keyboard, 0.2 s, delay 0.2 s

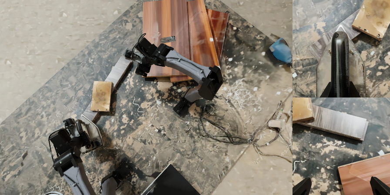R -38 877 358, -44 89 11, 26 1 97, 91. L -328 862 -18, -13 92 37, 92 -2 39, 23. Camera 1062, 0 98 20, 100 0 0

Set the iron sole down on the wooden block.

L> d10 r4 w39 i1 e6 j1 x14
